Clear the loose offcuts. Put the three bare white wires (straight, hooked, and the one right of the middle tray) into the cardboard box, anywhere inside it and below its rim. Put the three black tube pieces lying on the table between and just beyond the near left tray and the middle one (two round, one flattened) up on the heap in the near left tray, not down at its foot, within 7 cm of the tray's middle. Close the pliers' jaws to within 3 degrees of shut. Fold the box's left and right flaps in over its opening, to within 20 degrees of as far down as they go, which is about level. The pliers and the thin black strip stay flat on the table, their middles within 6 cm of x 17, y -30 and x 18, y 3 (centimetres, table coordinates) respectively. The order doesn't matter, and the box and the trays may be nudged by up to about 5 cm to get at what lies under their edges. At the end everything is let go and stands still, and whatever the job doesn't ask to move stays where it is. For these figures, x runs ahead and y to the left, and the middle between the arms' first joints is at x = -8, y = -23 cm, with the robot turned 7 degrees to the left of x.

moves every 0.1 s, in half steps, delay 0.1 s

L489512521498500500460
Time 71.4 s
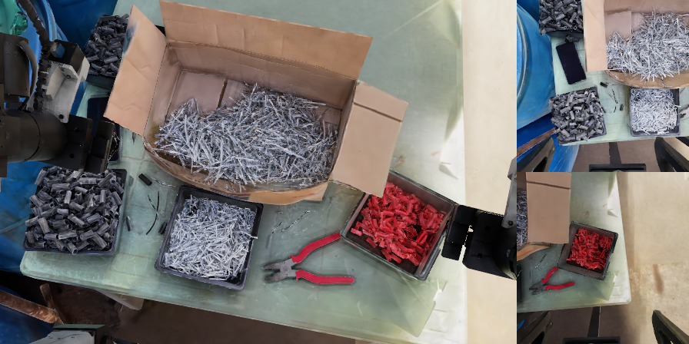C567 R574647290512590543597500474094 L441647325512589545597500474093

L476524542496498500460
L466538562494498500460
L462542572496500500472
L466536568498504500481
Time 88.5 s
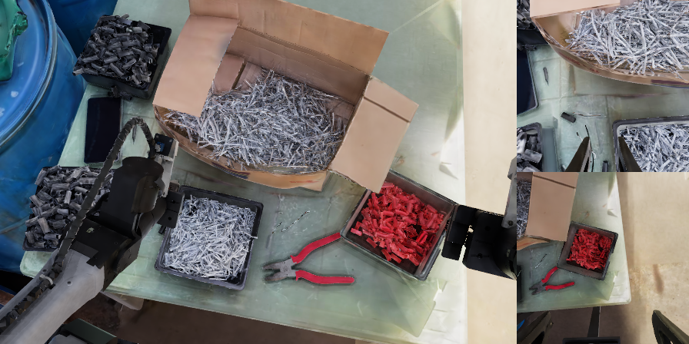C567 R574647290512590543597500474094 L461697328513574566596508472027

L401594424442444542500
L405586424448450539500
L407576423452456539500
L411568425454462537500
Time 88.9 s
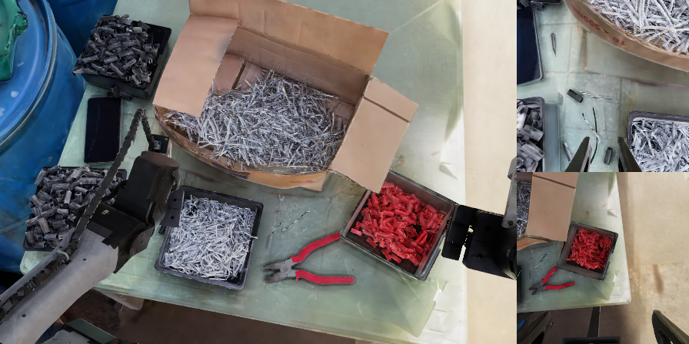C567 R574647290512590543597500474094 L457703326498583556599511488027

L415564427456464537500
L417562427458466535500
L417560425458468535500
L415558425458468537500
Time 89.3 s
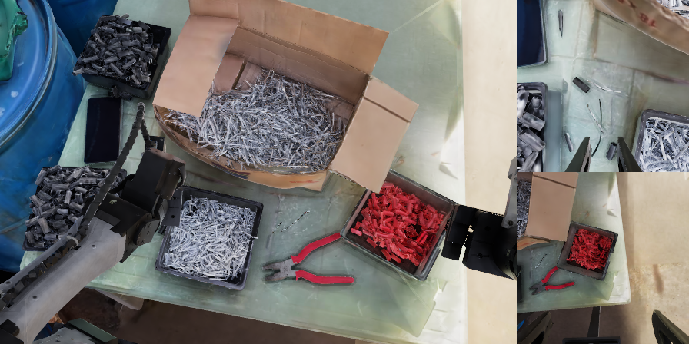C567 R574647290512590543597500474094 L454706324491587549599512497027

L420552429462474534500
L424546430464478534500
L426542430468482532500
L428540432468484532500
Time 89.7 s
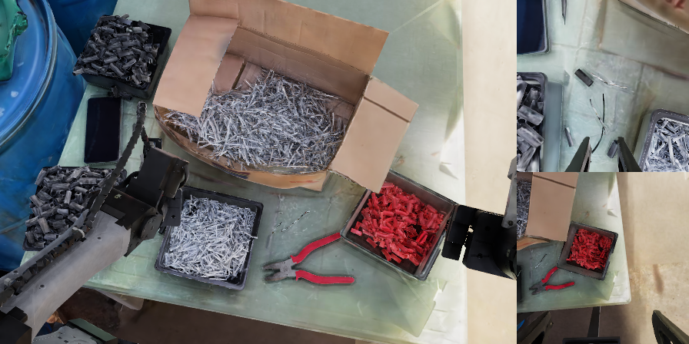C567 R574647290512590543597500474094 L453708323488589544599513501027

L428540434468484532500
L428540434468484534500
L434536438470486532500
L444528443476490526500
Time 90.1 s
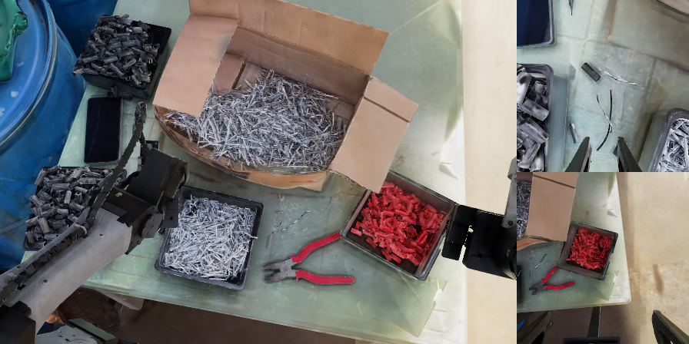C567 R574647290512590543597500474094 L450710322482590540598518505027

L457518451479494519500
L467516458483498515500
L480510467487500509500
L489506477490502505500
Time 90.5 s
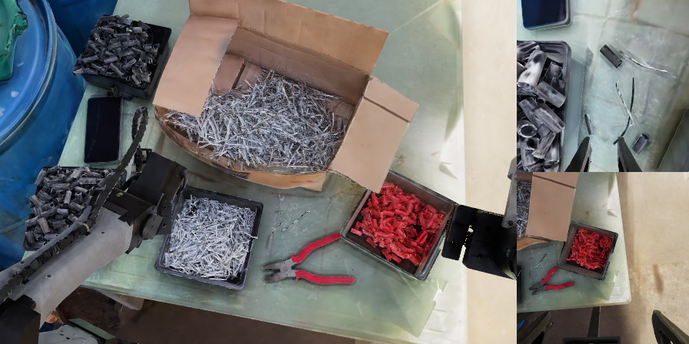C567 R574647290512590543597500474094 L445713318474590534596526507027

L497502486494502502500
L500500496
hold
L504498502
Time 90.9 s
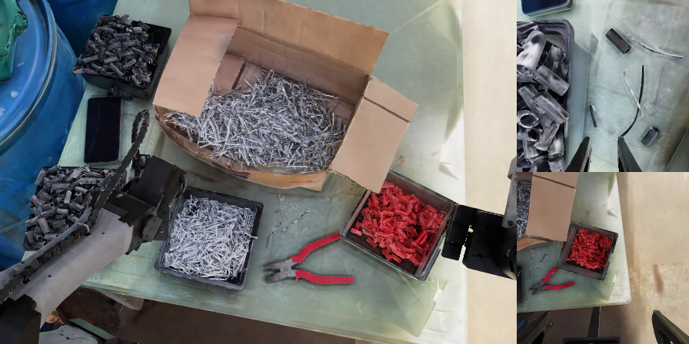C567 R574647290512590543597500474094 L444713315471591531596528506027

L504498502
L504498502
L504498502
L504500502
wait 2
L496500502
L488500503
L478500501
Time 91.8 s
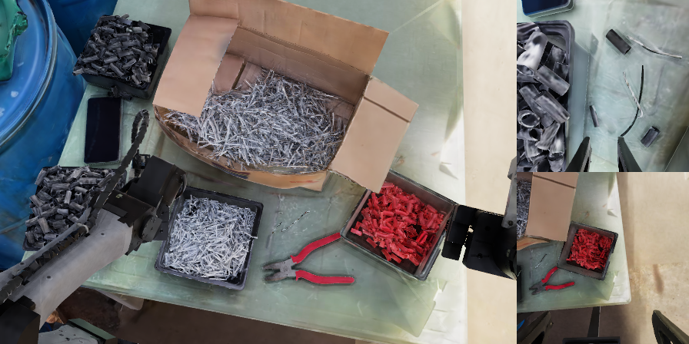C567 R574647290512590543597500474094 L444713315472591531596528506027

L470500502
L472500504
L478500505
L478500505
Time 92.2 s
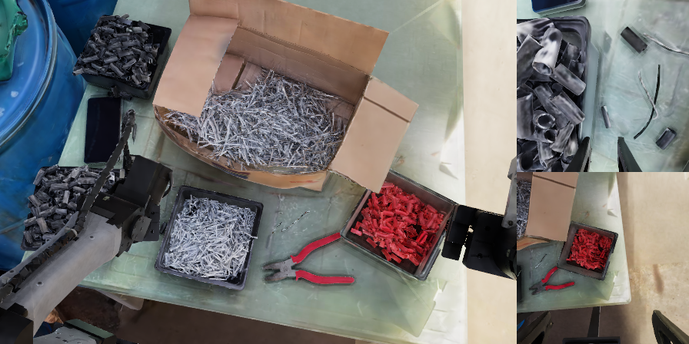C567 R574647290512590543597500474094 L440713315472591531596528506027

L484502505
L484502503
L482502503
L478500503
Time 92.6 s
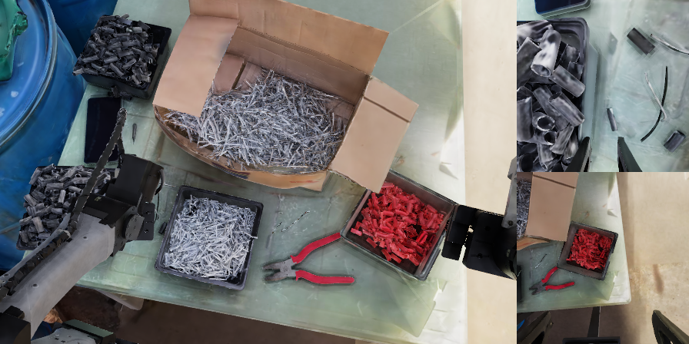C567 R574647290512590543597500474094 L438713315473591531596527505027

L478500503
L484500503
L490500503
L494500502
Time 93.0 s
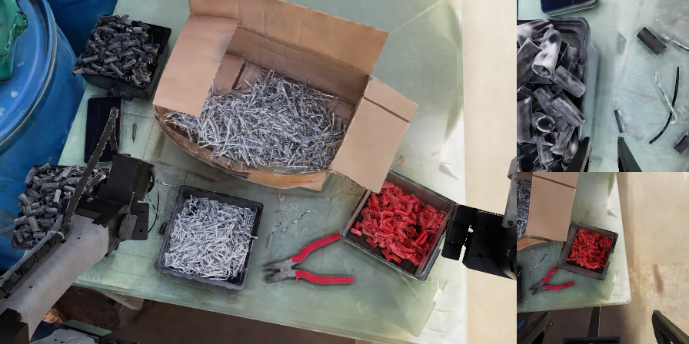C567 R574647290512590543597500474094 L435713315473591531596527505027

L494500502
L494500502
L494500502
L494500502
L496500502
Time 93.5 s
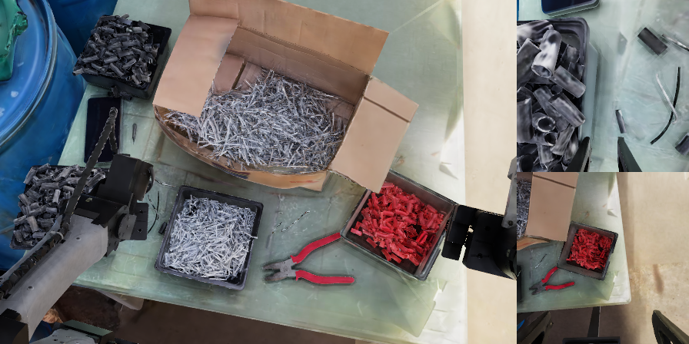C567 R574647290512590543597500474094 L435713316473591531596527505027

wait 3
L510500499
L520500499
L530500498
L536500498
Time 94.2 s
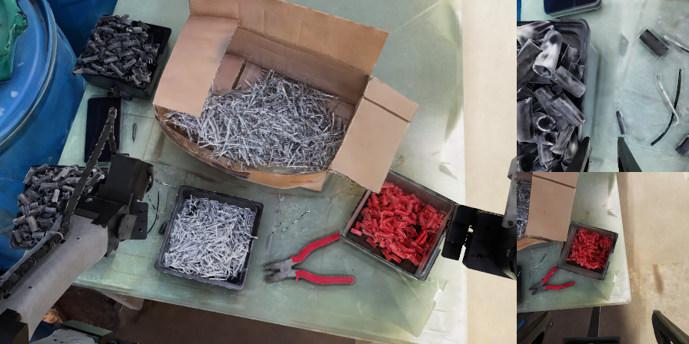C567 R574647290512590543597500474094 L436713316472591532596528505027

L539502508496488496500
L539498520495478490500
L534494538495464484500
L529492546495454480500
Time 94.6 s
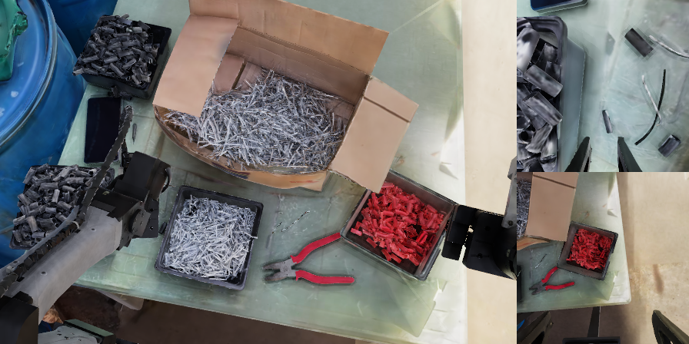C567 R574647290512590543597500474094 L440714317471591528596527510027

L527496548493450476500
L523500545492446474500
L519502541492446472500
L520504539492446472500
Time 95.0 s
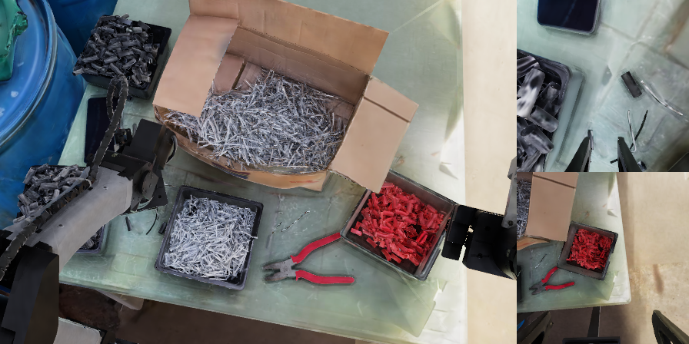C567 R574647290512590543597500474094 L442713327473594522593519532027

L518504537492448470500
L518506533492454472500
L517506523493462476500
L517506517493468478500
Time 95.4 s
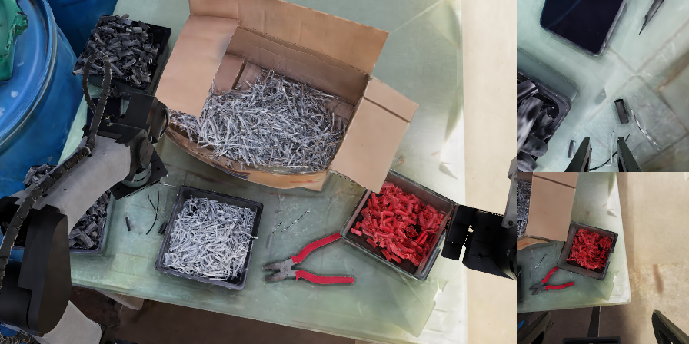C567 R574647290512590543597500474094 L442713335479596516583509554027

L517506513493474480500
L517504513493476482500
L515504513493478484500
L516504507493484486500
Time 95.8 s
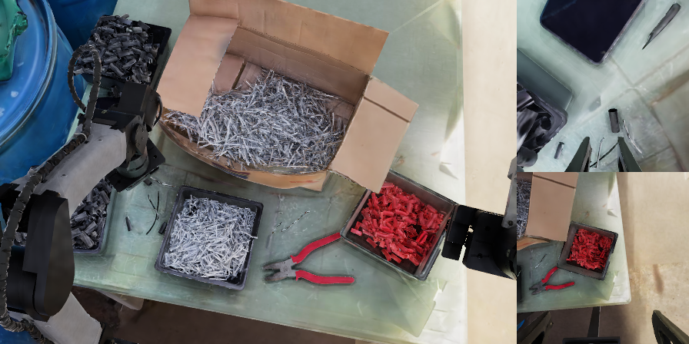C567 R574647290512590543597500474094 L441713338483598513576504565027

L514506507493486486500
L514506507493484486500
L515506509495488488500
L516504505495492490500
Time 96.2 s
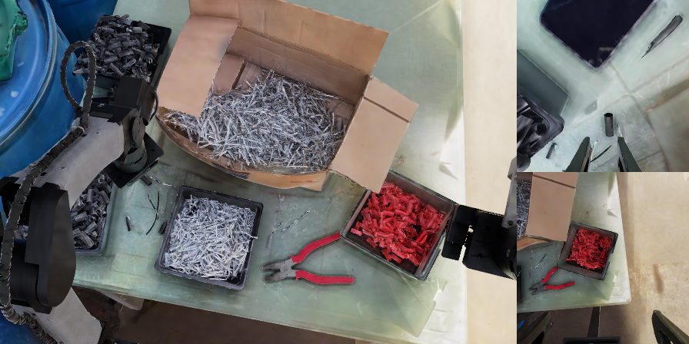C567 R574647290512590543597500474094 L441713340486598512571501571027

L516504499496496492500
L516504499496496492500
L516504499494498492500
L516504499494498492500
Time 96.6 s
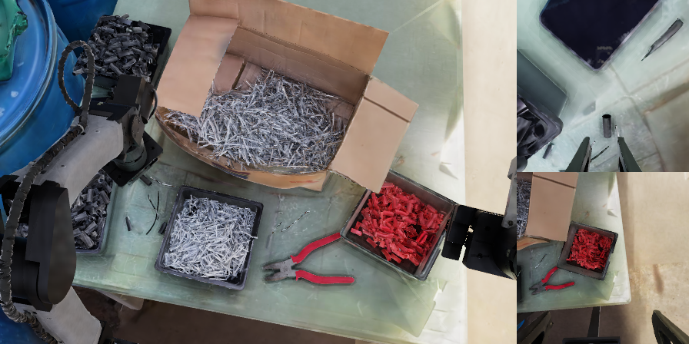C567 R574647290512590543597500474094 L441713340487598512569500572027

L514502499496500494500
L510502497
L506500496
L504500498
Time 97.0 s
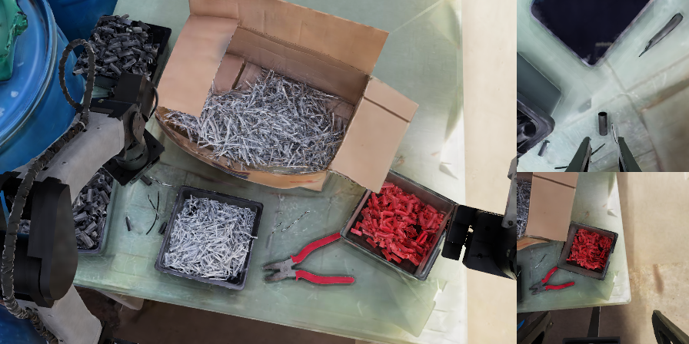C567 R574647290512590543597500474094 L443714340489599510569500573027

hold
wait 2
L500512500
L500524500
L498534500
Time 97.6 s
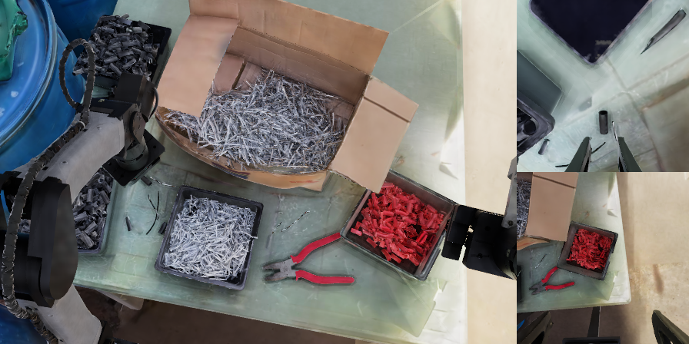C567 R574647290512590543597500474094 L443714340490599510569500573027

L498540498
L498540496
L500532496
L500526498
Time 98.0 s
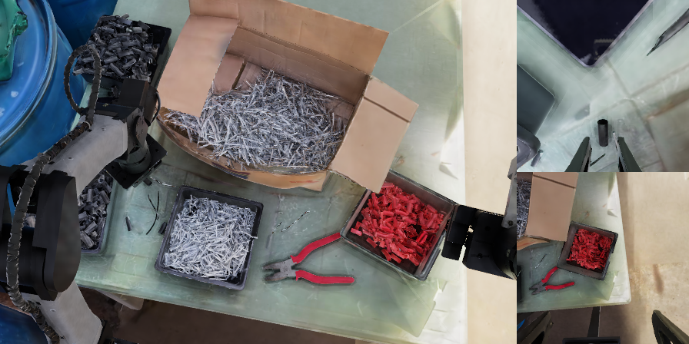C567 R574647290512590543597500474094 L443719340490599509569500573027

L498524496
L498524496
L498526494
L498526494
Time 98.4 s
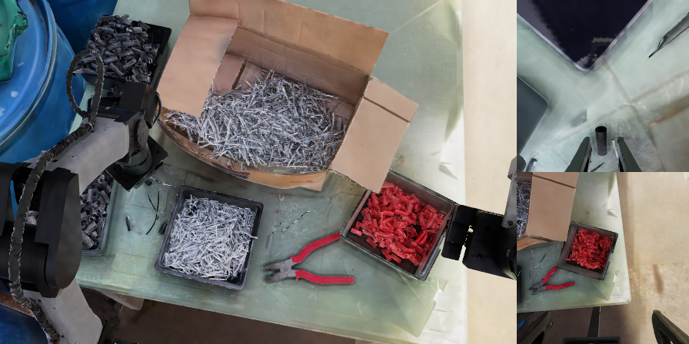C567 R574647290512590543597500474094 L443721340490599510569500573027

L498526494
L498520494
L498516494
L498512492
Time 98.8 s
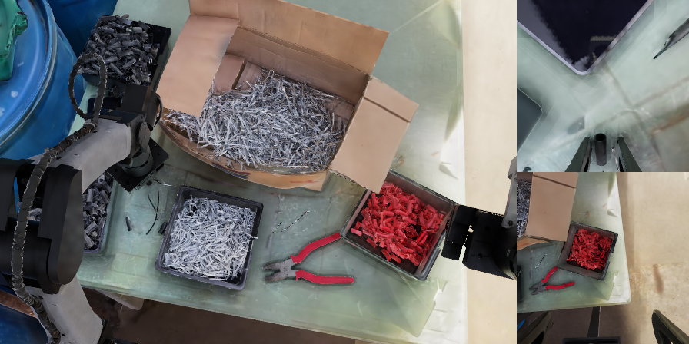C567 R574647290512590543597500474094 L443723340490599510569500573027

L500512492
L500512492
L498512492
L498512492
L498512492
L498508492500500502495
L498506492500500502495
L498506492500500502495
L498506492500500502495
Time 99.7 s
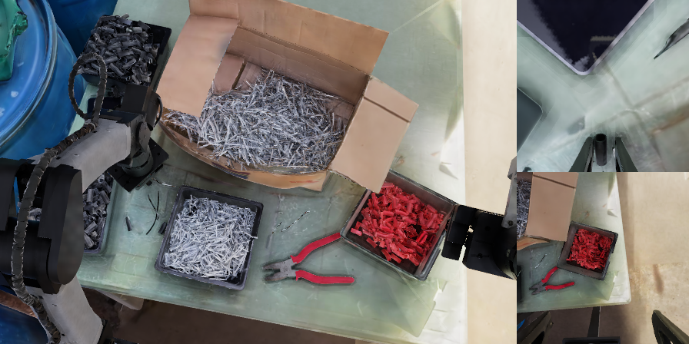C567 R574647290512590543597500474094 L443723340490599510568500573022

L498506492500500502495
L498506492500500502495
L498506494500500502495
L500506494500500502495
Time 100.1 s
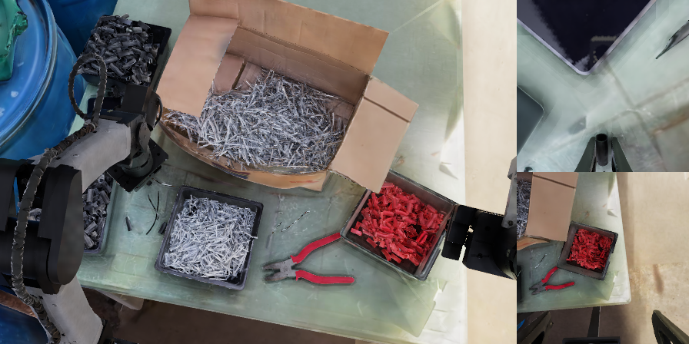C567 R574647290512590543597500474094 L443723340489599510568500573015

L500506494500500500495
L500506494500500500495
L502506496498500500495
L502506496498500500495
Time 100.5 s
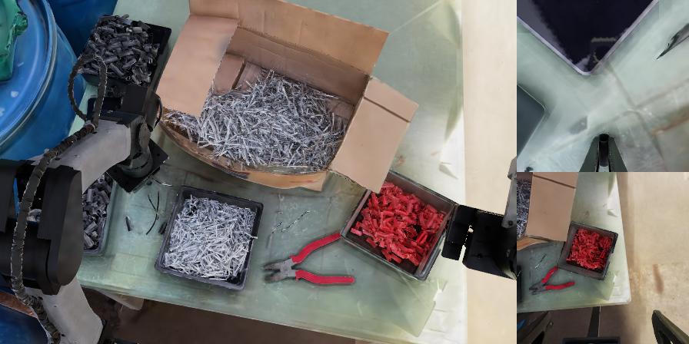C567 R574647290512590543597500474094 L442723340489599510568500573010

L502506496498500500495
L505482488500510502509
L511456479500518506500
L506420466502532508500
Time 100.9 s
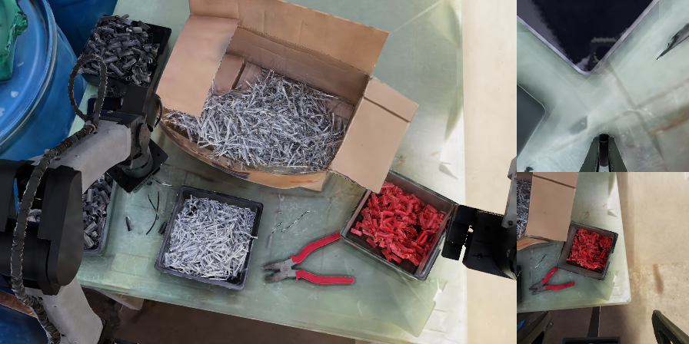C567 R574647290512590543597500474094 L443723340489599510569501573010

L498384460504544508500
L470368460504550508500
L451374453500554506500
L429396450494556506500
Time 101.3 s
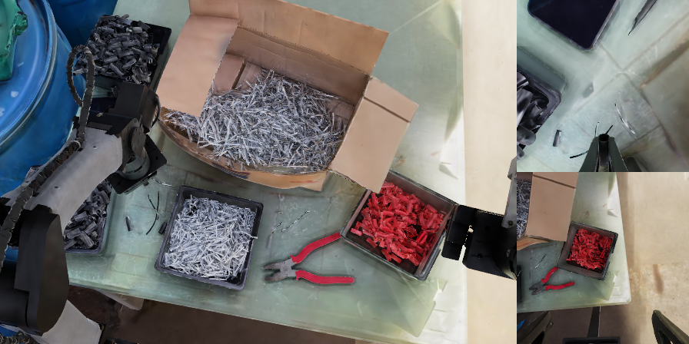C567 R574647290512590543597500474094 L444708335490598516581499558011

L415408451492556502500
L415424459494558500500
L420436467498560498500
L445452477500552496500
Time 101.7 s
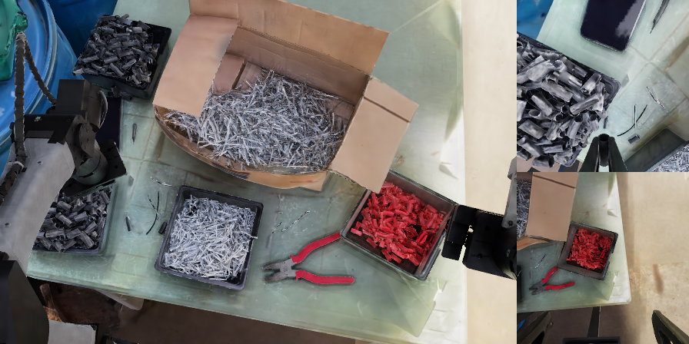C567 R574647290512590543597500474094 L430697328492599514592502540011

L449468483502552496500
L455478489504550496500
L453480493506546496500
L464490494506542498500
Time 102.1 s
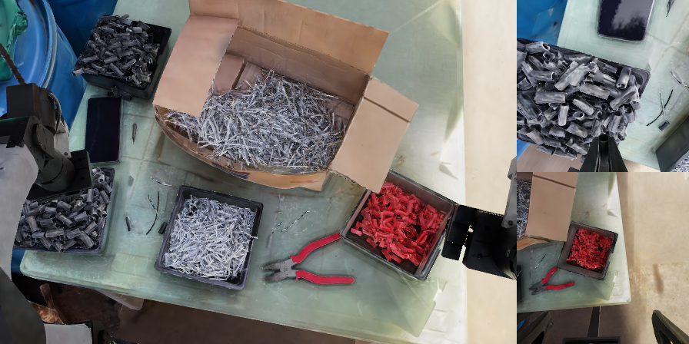C567 R574647290512590543597500474094 L420696324496599512598502521011

L476496497506538498500
L484502499506534498500
L486504501506528498500
L488500505508522498500
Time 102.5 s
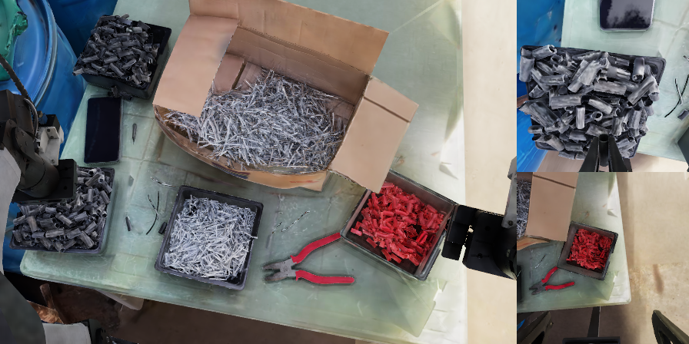C567 R574647290512590543597500474094 L415697322498599511600501506011

L490502507508518498500
L492504508508516498500
L492506508506514498500
L492506508506514498500
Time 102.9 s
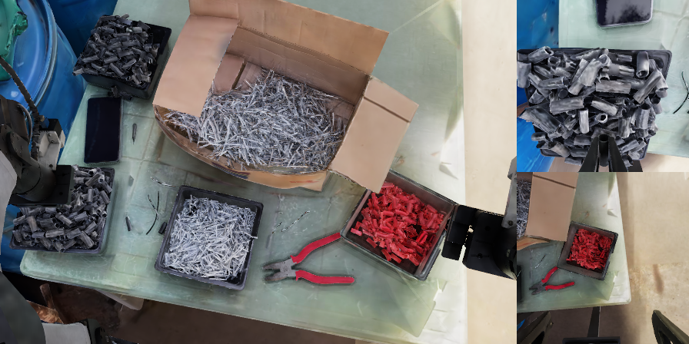C567 R574647290512590543597500474094 L414699321500599512600501498011

L492502508506510498500
L496500508506508498500
L498496508506506498500
L498494508506504498500
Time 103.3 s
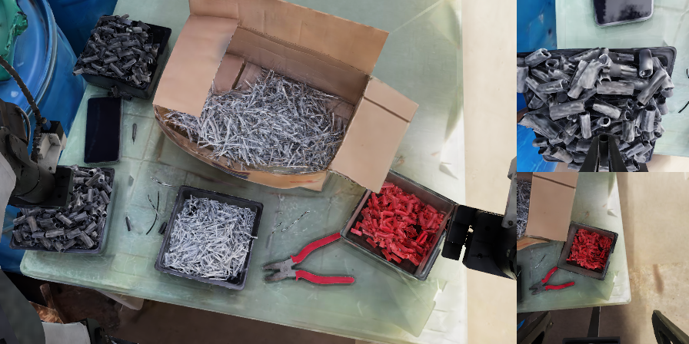C567 R574647290512590543597500474094 L413700321500599512600501494011

L498494508506502498500
L498494508506502498500
L498494508
L500494506
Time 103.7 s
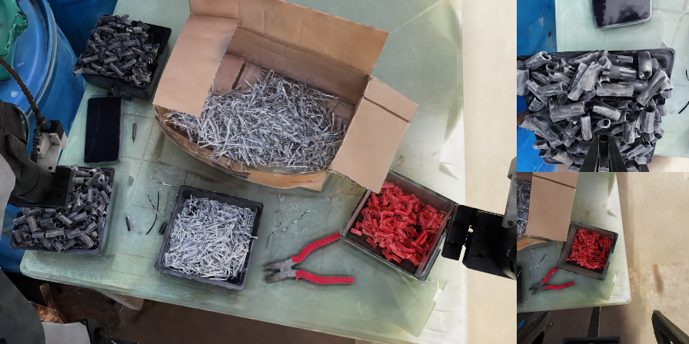C567 R574647290512590543597500474094 L413700321501599513600500493011

L500494504
L500494502
L498494502
L498494502
